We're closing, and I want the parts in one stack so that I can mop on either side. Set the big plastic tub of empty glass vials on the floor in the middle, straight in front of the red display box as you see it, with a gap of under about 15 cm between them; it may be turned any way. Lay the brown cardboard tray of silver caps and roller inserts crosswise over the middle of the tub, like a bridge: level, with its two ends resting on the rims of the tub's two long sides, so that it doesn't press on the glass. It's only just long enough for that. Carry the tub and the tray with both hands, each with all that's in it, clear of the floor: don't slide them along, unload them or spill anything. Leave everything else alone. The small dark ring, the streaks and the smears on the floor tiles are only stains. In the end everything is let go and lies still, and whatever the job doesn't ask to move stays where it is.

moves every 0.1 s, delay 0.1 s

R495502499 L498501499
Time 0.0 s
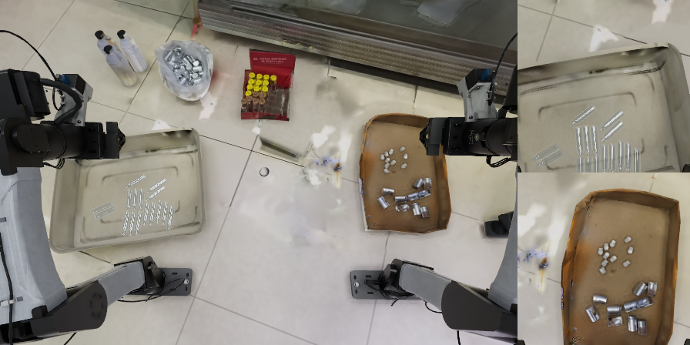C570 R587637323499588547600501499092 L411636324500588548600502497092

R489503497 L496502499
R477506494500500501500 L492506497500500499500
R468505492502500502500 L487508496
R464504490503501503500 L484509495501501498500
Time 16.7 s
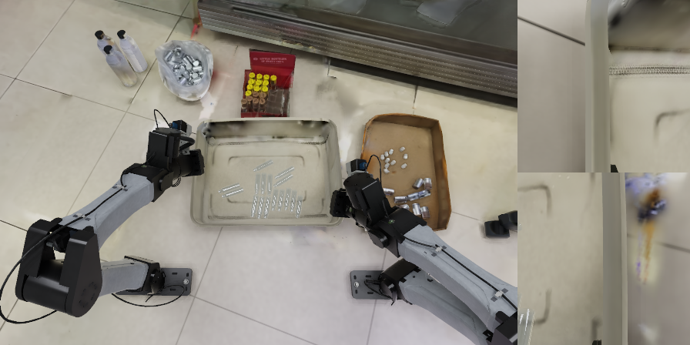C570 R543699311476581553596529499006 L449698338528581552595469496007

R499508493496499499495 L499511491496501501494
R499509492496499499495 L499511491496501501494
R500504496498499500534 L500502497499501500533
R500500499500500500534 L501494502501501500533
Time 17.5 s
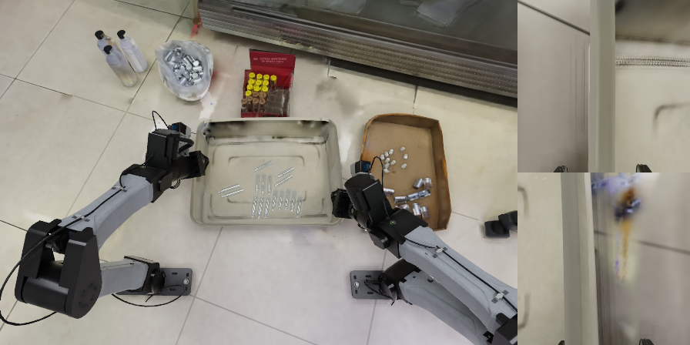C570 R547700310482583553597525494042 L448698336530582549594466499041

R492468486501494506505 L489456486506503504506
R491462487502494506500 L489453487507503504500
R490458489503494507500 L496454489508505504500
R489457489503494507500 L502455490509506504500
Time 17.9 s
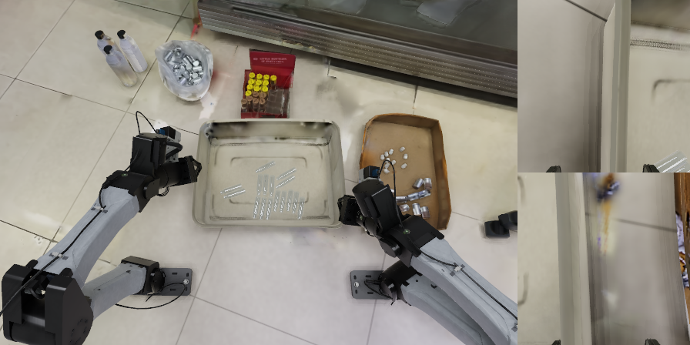C570 R551695304484584551597523492047 L445689328530583548594466501048

R489459488503494506500 L515463490509510504500
R490460488503493505500 L527470489509513504500
R495463493503494505500 L536478490509515505500
R500466497503494504500 L537483492509514505500
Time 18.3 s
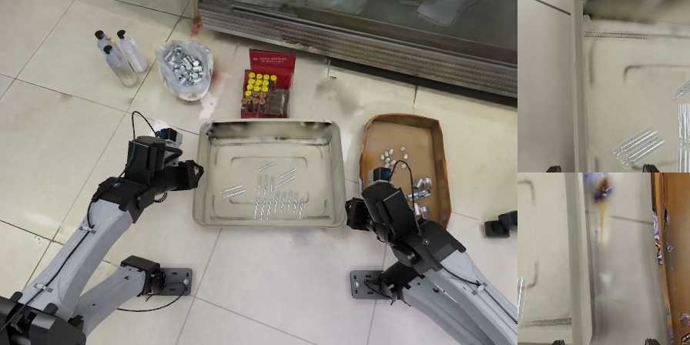C570 R554686300485584552597522492047 L451681322535581548593465491048

R506473503503493503500 L536486494509514506500
R509477507503491503500 L536488496510513505500
R508482509502488502500 L536490496510514505500
R505484511502486502500 L536492496510514506500
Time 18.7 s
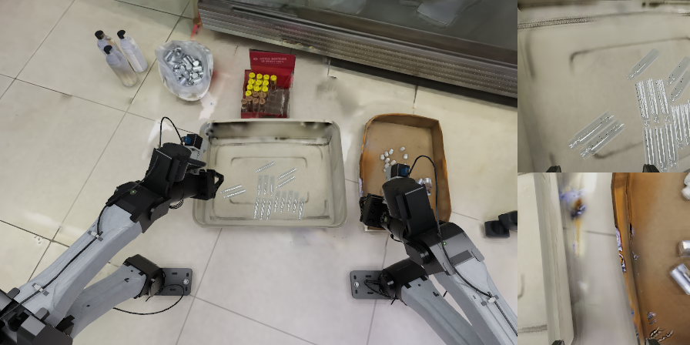C570 R562682301491584554597520485047 L464680317543578545590465474048

R504485513503484502500 L536494495509515506500
R503488516503484502500 L537493496510515506500
R503487519504484501500 L538491497511516506500
R503486521505484501500 L540489498512517505500
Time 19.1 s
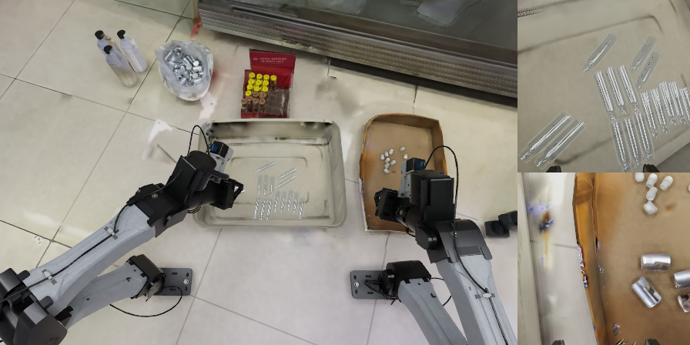C570 R572683304495585552597516483047 L477681312549578539585467458048

R504485522506485501500 L541488498513518505500
R505485523507485501500 L541489497513519505500
R505484524507486501500 L542488497514519505500
R506484525507486501500 L543488497514520504500
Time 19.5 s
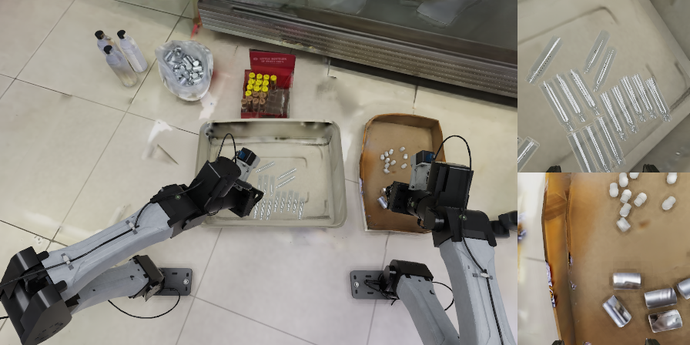C570 R580684309497587550598512485047 L490682308555576534576471442048

R507483527507486501500 L543488496514520504500
R508484528507487501500 L544489495513521503500
R508484528508487500500 L545489494513521503500
R508484528508488500500 L546488494513522502500
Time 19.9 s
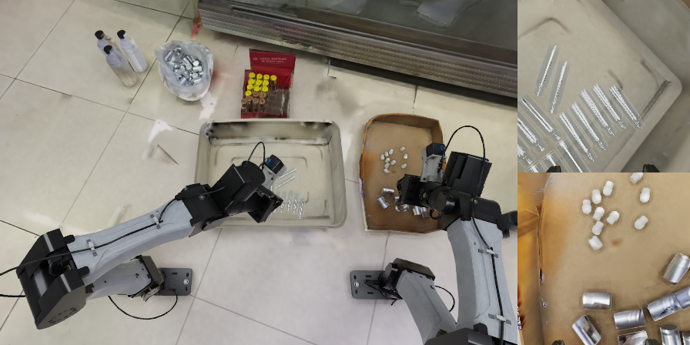C570 R588685313499587549599509486047 L503683305559576528564476427048

R509484529508488500500 L547488492513522502500
R510485530508488500500 L548488491513523501500
R511485530508489500500 L549489490513523501500
R511485531508489500500 L548490490512523501500
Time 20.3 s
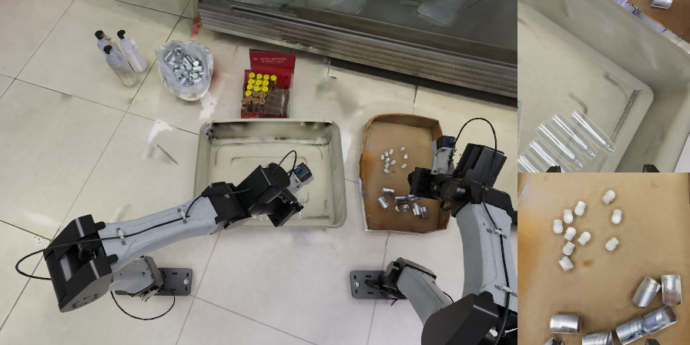C570 R597686318502587549599505487047 L516683302563575520549481415048

R512485532508489500500 L548490489512523501500
R512485532508489500500 L548490488512522501500
R512485532508489500500 L548491487512522501500
R513485533508489500500 L547492486511522501500
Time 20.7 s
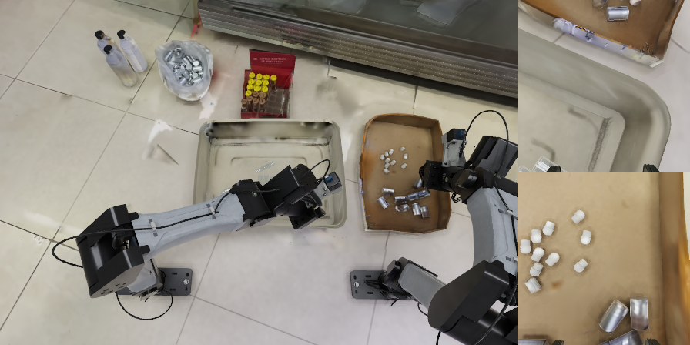C570 R607687324505587549599501487047 L533683298566574511530487405048

R513486533508489500500 L546493487511521501500
R513486533508490500500 L546493486511521501500
R512488534508490500500 L547495486511520500500
R512489535508490500500 L547497486511520500500
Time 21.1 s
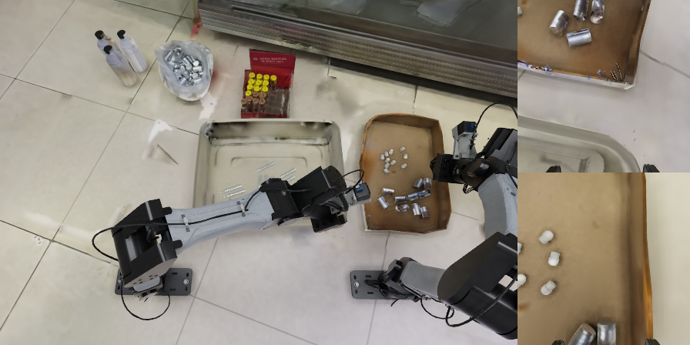C570 R615688329508587549599498488047 L546683294567575503513492401048

R510491534508490501500 L545502487510519500500
R508492534508490501500 L544506487510519500500
R503493532508490502500 L541511489509515500500
R500493531508490502500 L538513490508512500500
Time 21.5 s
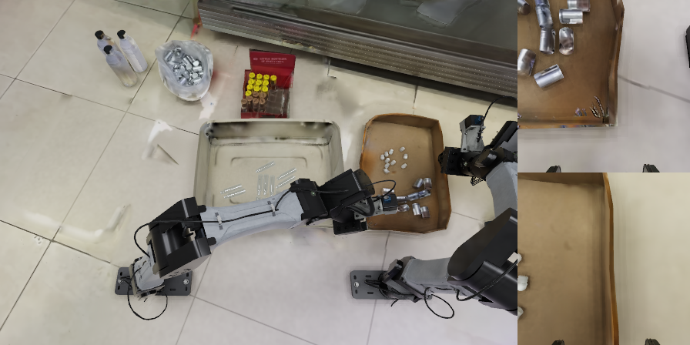C570 R622690334509587549599496488047 L558686291566575497501495400048

R496491526508491503500 L526509492507508500500
R494490525508491503500 L521508494506506500500
R494490525508491503500 L519506495506505499500
R493489525508491503500 L517503496506505499500
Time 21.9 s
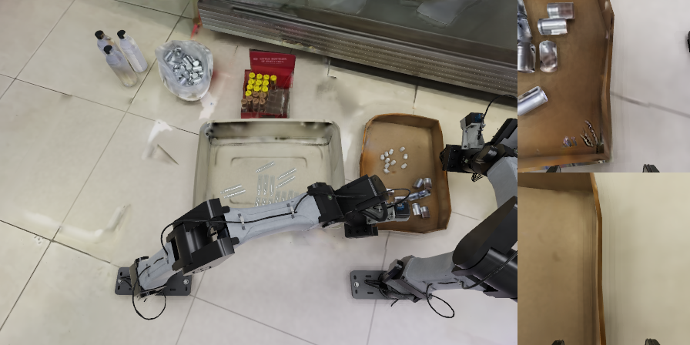C570 R624692336510587549599495489047 L565691290566575494496496400048

R492491524507491503500 L516505495506505499500
R492491525508491503500 L517504496506504499500
R492491524508491503500 L515501496506504498500
R491491523507491503500 L515501496506504498500
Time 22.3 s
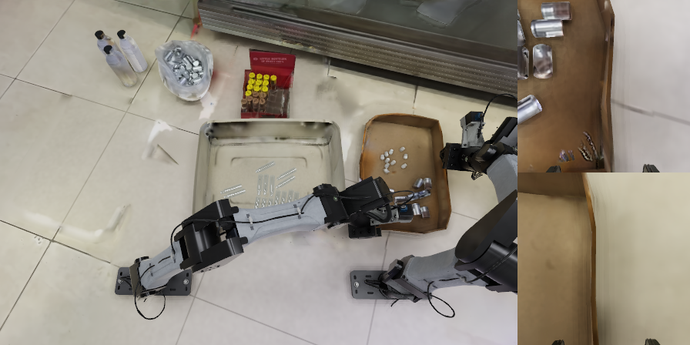C570 R625694338510587549599495489047 L568695290565576494495496400048

R490491523507491503500 L514501496506504499500
R490490525508491503500 L515502496506504499500
R490490524508491503500 L513501496506504499500
R489490523508491503500 L512502496506503499500
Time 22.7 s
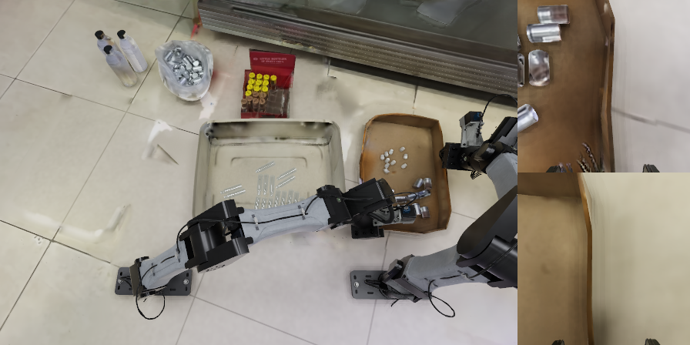C570 R626696339510587549599495489047 L570697290566575493495496400048

R488491524507491503500 L513501496506503499500
R488491523507491503500 L512500497506503499500
R488490522507491504500 L511498497506503499500
R488488521507492503500 L509497498506503499500
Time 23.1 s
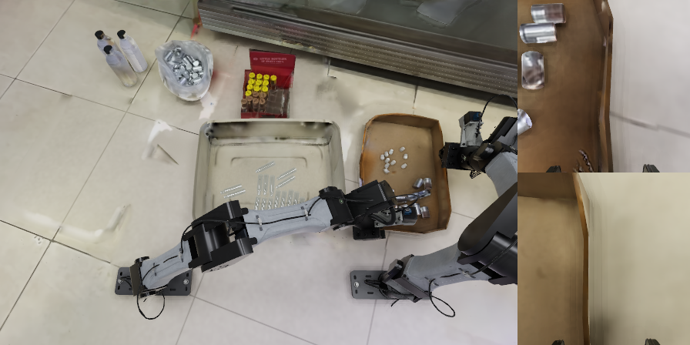C570 R626697340510587549599495489047 L571698289565575493494496400048

R487487521508491503500 L508496498506503499500
R487487521508491503500 L508496497506503499500
R487487520507491503500 L508497497506503499500
R487489517506492504500 L506498498506502500500
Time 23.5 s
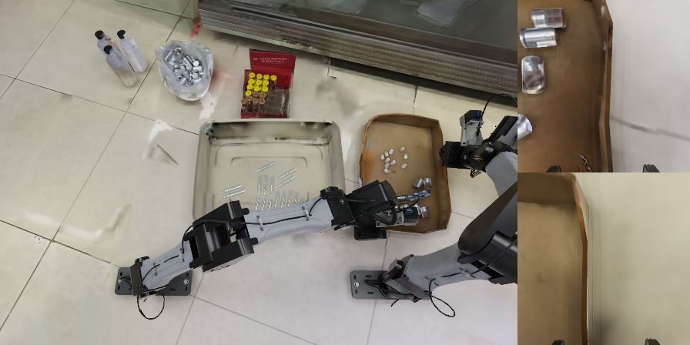C570 R627695342509585552599495490047 L573697288566575493493497400048

R487493513504493503500 L503499499504501500500
R489497507503495503500
R493500503501497502500 L499501503
R497500501 L499501502
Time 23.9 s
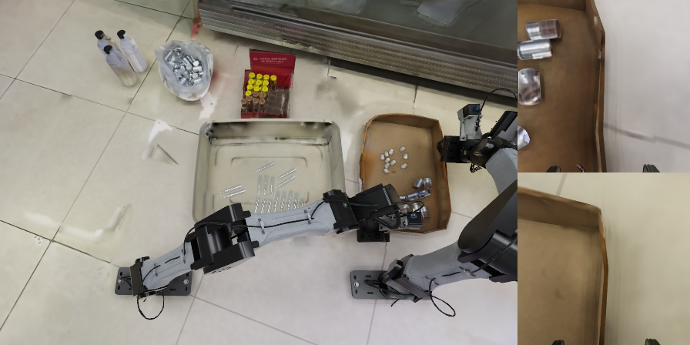C570 R624694345504583555600498495047 L574697288567574495491500400048

hold
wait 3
R501503502 L502503501
R501506504 L504506500500500501500
R501512508 L509511500500500502500
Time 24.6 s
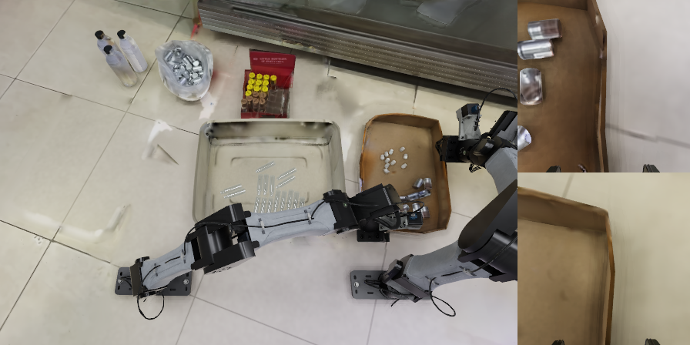C570 R623694346503583555600499496047 L574698288566575495491501400048

R502516511 L513515500500500503500
R502519512 L516516499
R502519512 L517516496
R503517511 L515514495
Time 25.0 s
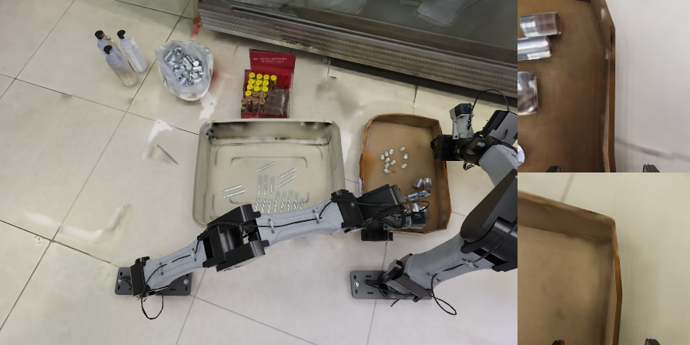C570 R623701350502583556600499499047 L579704289564577495492501400048

R504515510500503500500 L514512495
R504511507500503500500 L511508496
R504509505499503500500 L509505497
R503505504500503500494 L506502497500499501495
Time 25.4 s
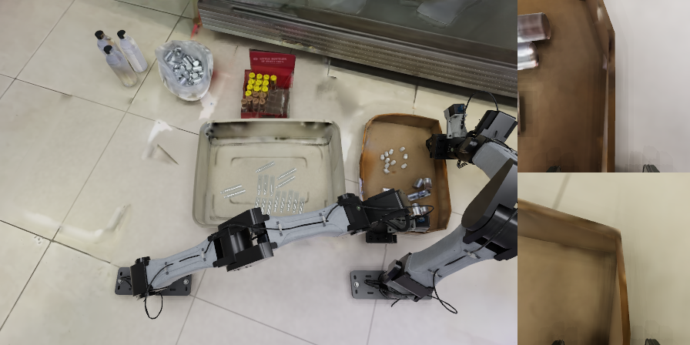C570 R623705353501583555600499499047 L582708289564577495491501400048

R504502503500503499494 L504500496500499500495
R503501501500504499500 L503498496
R504501500499504499500 L502498496
R504501499499503500460 L502498496499500499460
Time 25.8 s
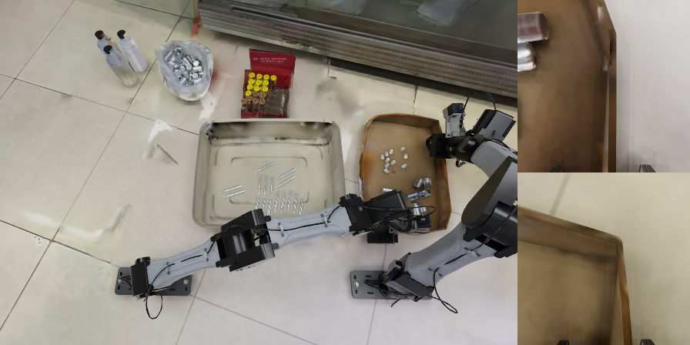C570 R623705354502583556600499499042 L583709288563577496491502400044

R504501499499503500460 L502498496499500499460
R503501499499503500482 L502499497499500499481
R500503497 L501499495498502500494
R500503497499497498500 L501499495498502500495
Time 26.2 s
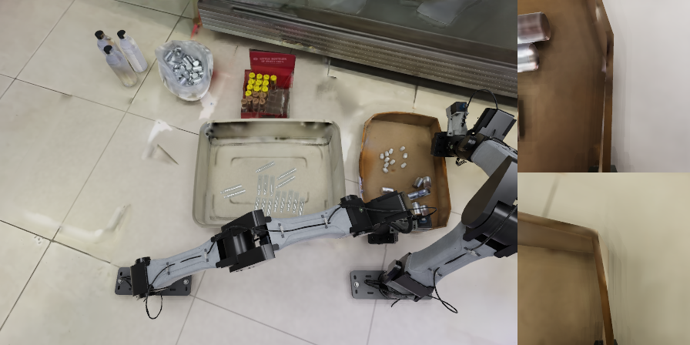C570 R624705354504583556600500493004 L583709289563577499494503400006

R499503497499497498500 L501499495498502499495
R499499497499497498497 L501495495498502499495
R499495497499497498497 L501492495498502500495
R498483497499497498497 L500480495498502500495
R498472497500497498497 L500469496
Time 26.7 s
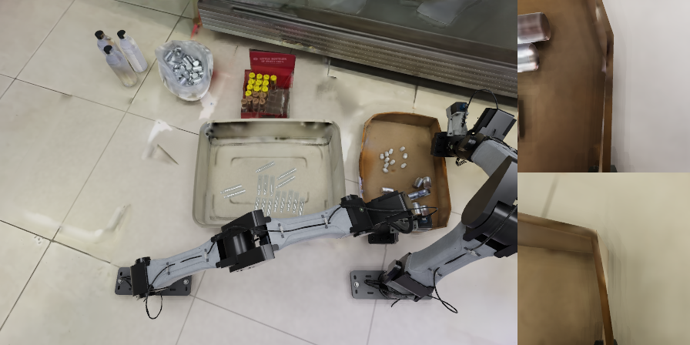C570 R624705354503584555600501493004 L583707289563578498494503400006

R494455499502497497497 L496458497
R490440501504497497497 L492449500
R484427505507496497497 L485441502501501497495
R478419509509496497497 L481438503502501498496
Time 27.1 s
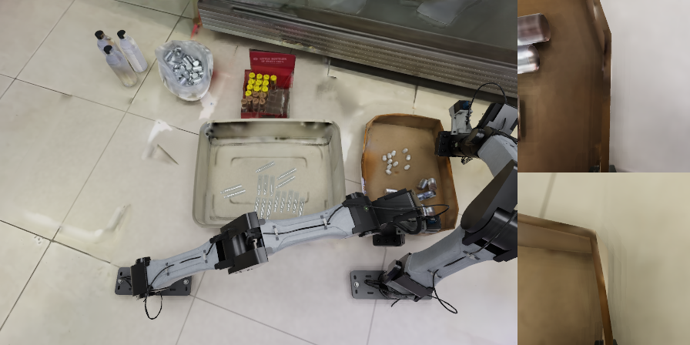C570 R623697350504588548600500492003 L582695285563578495492499400005

R475427510510496498497 L479446504
R476435511510496499497 L479453505
R482446510510496498497 L484465505
R485453510509497498497 L487471505502502499496
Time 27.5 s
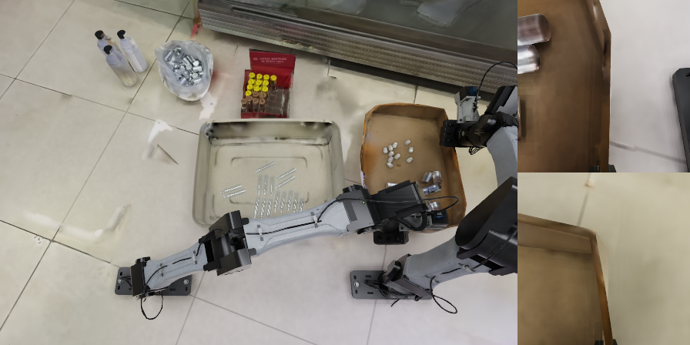C570 R618684350504588548600500493003 L577682285563578496493500400005

R489461509509497498497 L491479504502502499496
R491465509509497498497 L492483504
R492468508509497498497 L493485503502502499496
R492468508509497498497 L493485503502502499496
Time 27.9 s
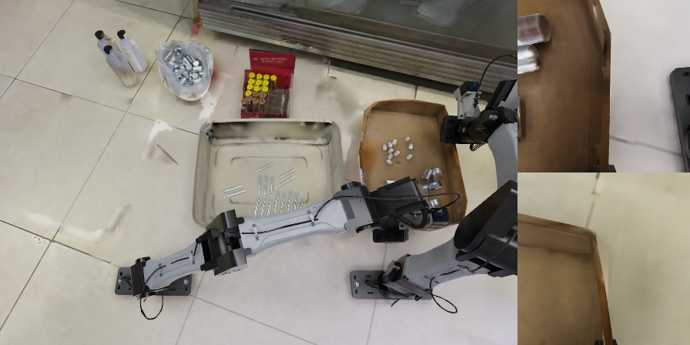C570 R617682351504588548600500493003 L576680286563578496493500400005

R492468508509497498497 L493485503
R492468508509497498497 L493485503
R493471507509497499497 L495488503
R494480506507496499497 L496492501
R495491504504496500497 L498498499
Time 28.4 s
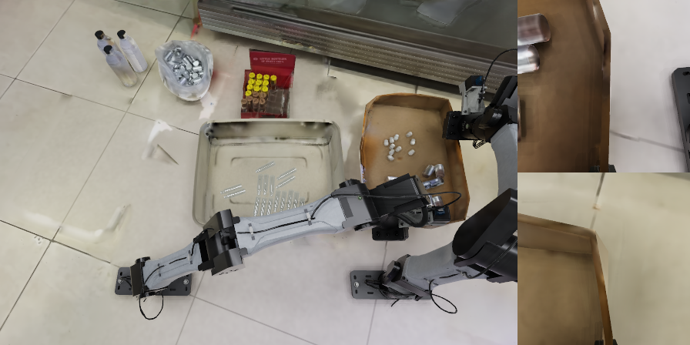C570 R617675352506585553600498492004 L575676287564577498493503400005

R495498504502496500497 L498503498
R496500503501496500497 L499504498
R497500503501497500497 L500504498
R498500502 L501505497
